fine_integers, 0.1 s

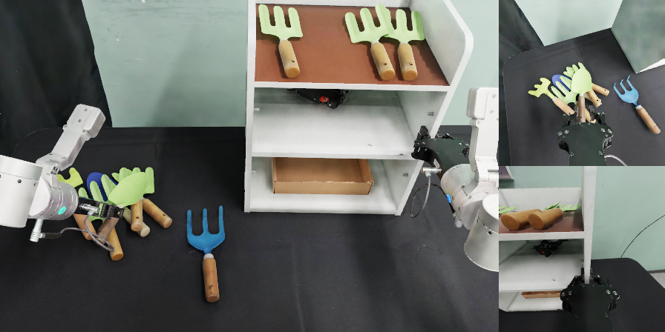R 553 -149 216, 98 -5 -21, -5 -100 0, 11. L 501 422 89, 55 -18 -82, -31 -95 0, 29. Camera 0 197 719, 69 -5 -72, -4 -100 3
55319,-14947,21621,24194,-532,19516,1115,50082,42212,8949,28676,-4508,9146,2886

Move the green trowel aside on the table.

55319,-14947,21622,24200,-542,19537,0,50017,42649,8651,28700,-4505,9024,2879
